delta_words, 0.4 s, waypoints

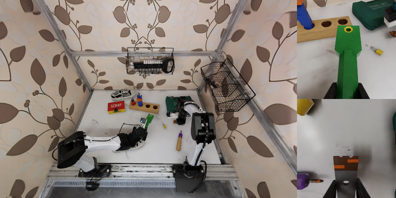R 241 862 460, 0 100 -1, 30 1 95, 29. L -38 790 377, 37 55 75, 90 -1 -44, 28. Camera 912, -1 77 63, 100 1 0

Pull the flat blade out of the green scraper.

R up 7 away 3 tipaway 1 close 29 L right 0 tipaway 0 close 28
